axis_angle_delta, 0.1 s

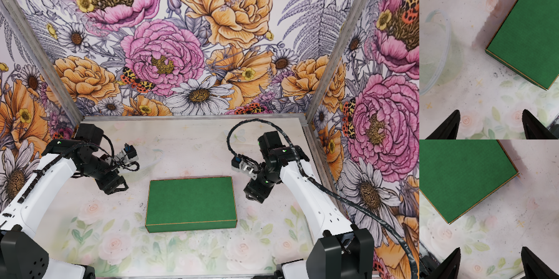R 265 -219 169, 16 24 -96, 83 -56 0, 70. L 294 222 189, 19 -29 -94, -81 -58 1, 70. Camera -119 -69 897, 63 -1 -77, -2 -100 0

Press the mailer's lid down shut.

right position: -0.9 -0.5 1.7; rotation: 0.95 -0.20 -0.22 2.2; gripper: 7.0
left position: 0.0 0.0 0.0; gripper: 7.0
